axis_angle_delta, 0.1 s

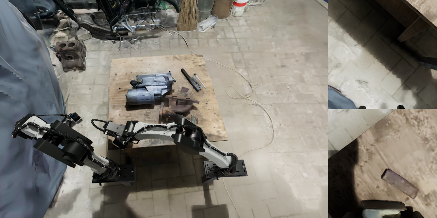R 166 252 17, 19 35 -92, 86 -51 -1, 55. L 179 466 93, 30 -30 -91, -69 -72 1, 29. Camera -142 49 900, 48 -3 -87, -4 -100 1

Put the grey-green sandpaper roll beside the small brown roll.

right position: -0.1 -0.5 0.6; rotation: -0.18 -0.65 -0.74 0.7; gripper: 5.6
left position: 0.0 0.0 0.0; rotation: -0.03 -0.66 -0.75 0.1; gripper: 2.8
